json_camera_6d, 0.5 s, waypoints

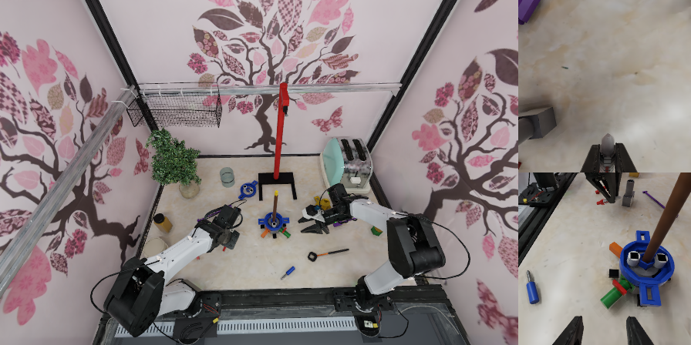R 175 214 837, -85 40 34, -11 -76 64, 35. L -124 266 864, 7 33 94, 91 37 -20, 11. Camera 894, -1 -65 -76
{"right": {"position": [0.175, 0.214, 0.837], "rotation": [-0.515, -0.508, -0.691, -0.108, -0.761, 0.640], "gripper": 0.035}, "left": {"position": [-0.124, 0.266, 0.864], "rotation": [0.413, -0.869, 0.273, 0.908, 0.369, -0.201], "gripper": 0.011}}

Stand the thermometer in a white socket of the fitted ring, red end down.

{"right": {"position": [0.176, 0.219, 0.829], "rotation": [-0.509, -0.513, -0.691, -0.124, -0.751, 0.649], "gripper": 0.036}, "left": {"position": [-0.015, 0.148, 0.817], "rotation": [0.252, -0.870, -0.423, 0.910, 0.362, -0.202], "gripper": 0.000}}
